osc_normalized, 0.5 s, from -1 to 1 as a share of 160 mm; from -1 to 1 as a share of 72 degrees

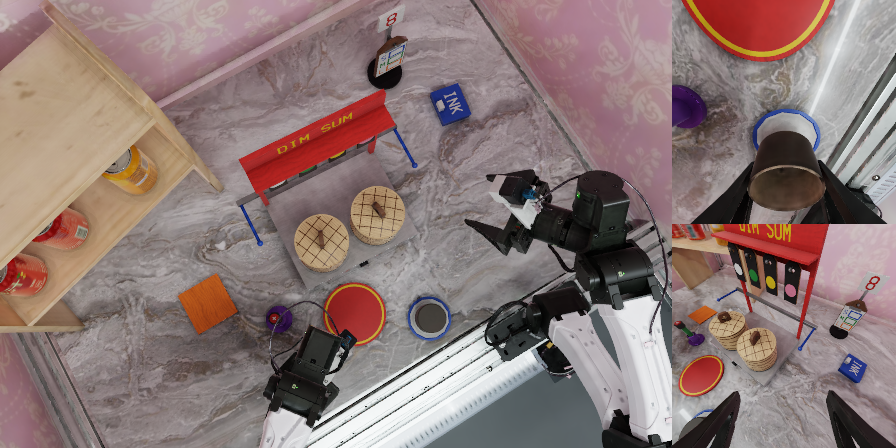R 236 -266 248, 75 44 -49, 52 -85 3, 79. L 132 132 64, 1 -2 -100, -96 -28 0, 55. Camera 186 39 1144, 15 -9 -98, -51 -86 0

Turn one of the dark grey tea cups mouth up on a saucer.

[0.004, 0.001, 0.000, 0.000, 0.000, 0.000, -0.69, -0.016, 0.013, -0.150, -0.012, 0.015, 0.001, 0.11]
